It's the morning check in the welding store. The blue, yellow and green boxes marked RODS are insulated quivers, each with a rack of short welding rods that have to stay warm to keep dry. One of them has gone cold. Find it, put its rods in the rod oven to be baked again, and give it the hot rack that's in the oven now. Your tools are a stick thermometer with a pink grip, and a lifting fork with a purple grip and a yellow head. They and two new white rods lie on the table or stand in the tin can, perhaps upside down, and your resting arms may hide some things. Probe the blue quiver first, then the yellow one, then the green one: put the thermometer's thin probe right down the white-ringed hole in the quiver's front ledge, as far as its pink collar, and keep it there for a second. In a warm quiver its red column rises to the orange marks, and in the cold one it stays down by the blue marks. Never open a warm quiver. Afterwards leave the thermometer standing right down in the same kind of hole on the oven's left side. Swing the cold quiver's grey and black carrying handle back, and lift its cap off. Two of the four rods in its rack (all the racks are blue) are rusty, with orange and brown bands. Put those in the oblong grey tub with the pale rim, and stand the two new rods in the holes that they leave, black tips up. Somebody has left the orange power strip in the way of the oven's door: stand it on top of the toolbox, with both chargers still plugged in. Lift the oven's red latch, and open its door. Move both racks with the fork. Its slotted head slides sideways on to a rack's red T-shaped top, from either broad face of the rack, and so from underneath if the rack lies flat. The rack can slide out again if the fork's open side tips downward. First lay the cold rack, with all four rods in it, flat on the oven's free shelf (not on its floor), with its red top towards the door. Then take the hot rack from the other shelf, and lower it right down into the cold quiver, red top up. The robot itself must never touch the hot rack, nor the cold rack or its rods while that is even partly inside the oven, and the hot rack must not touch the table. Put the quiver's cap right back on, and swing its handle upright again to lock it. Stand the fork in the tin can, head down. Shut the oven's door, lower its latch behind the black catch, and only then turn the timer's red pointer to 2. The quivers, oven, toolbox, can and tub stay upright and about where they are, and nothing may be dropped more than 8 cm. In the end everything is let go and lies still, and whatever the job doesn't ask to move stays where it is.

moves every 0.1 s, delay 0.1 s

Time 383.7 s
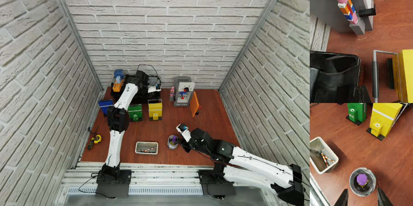C552 R537676325446564555571499571039 L499678412557577528507530405000

L500509503
L500498502
L500493501
L500494501
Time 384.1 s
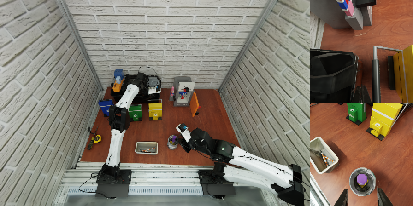C552 R537676325446564555571499571039 L499683413556579526506528404000

L500496499
L500497499
L500498499
L500498499
L500498499
L500498499
L500498499
L500506500
L500514501
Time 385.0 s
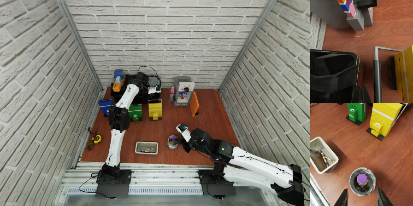C552 R537676325446564555571499571039 L499683413556578527506529404000

L500521502
L500521502501501500500
L500510503
L500503503503501499500
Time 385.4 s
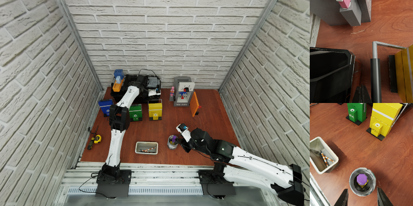C552 R537676325446564555571499571039 L499690413556579525506527404000

L500497502
L501496501
L501496499
L501496498
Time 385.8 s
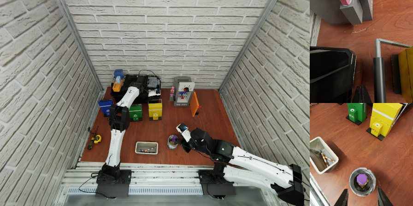C552 R537676325446564555571499571039 L499691415556578527505529404000

L501496498
L501496498
L501492491
L501490484
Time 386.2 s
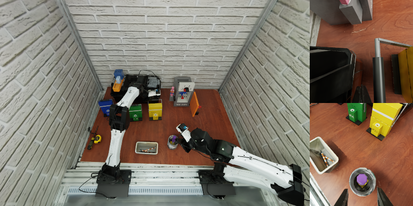C552 R537676325446564555571499571039 L499691414556578527505529404000

L502486481
L503485480
L503488480
L503491479
